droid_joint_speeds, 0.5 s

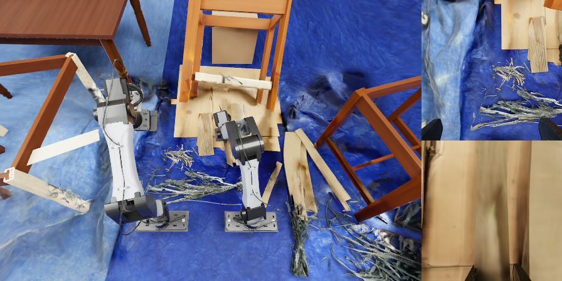R joints 16 126 65 -1 15 7, 450 -96 34, 50 -12 -85, 5 -99 17, 34. L joints 13 77 98 -83 5 11, 276 228 398, 47 1 -88, 1 -100 0, 92. Camera -180 -21 1079, 49 1 -87, 1 -100 0

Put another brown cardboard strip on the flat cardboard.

[0.01, 0.01, 0.00, 0.00, 0.00, 0.01, 0.47, 0.00, 0.00, 0.00, 0.00, 0.00, 0.00, 0.00]
